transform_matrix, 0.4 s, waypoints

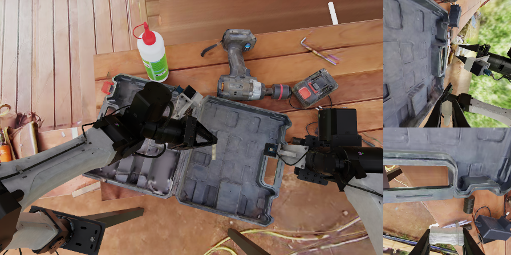R 313 -256 89, 18 -1 -98, 98 -1 18, 39. L 296 -18 140, 7 -91 -41, 4 -41 91, 15. Camera 157 -1 769, 25 5 -97, 22 -98 0
right matrix: 0.014 0.983 0.180 0.313 1.000 -0.013 -0.008 -0.256 -0.005 0.180 -0.984 0.089; gripper: 0.039
left matrix: 0.997 0.038 0.067 0.296 0.076 -0.413 -0.907 -0.018 -0.007 0.910 -0.415 0.140; gripper: 0.015

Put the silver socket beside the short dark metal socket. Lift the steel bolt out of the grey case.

right matrix: -0.004 0.993 0.116 0.322 0.999 -0.002 0.049 -0.261 0.049 0.117 -0.992 0.059; gripper: 0.018
left matrix: 0.998 0.020 0.064 0.298 0.067 -0.373 -0.925 -0.023 0.005 0.927 -0.374 0.149; gripper: 0.000
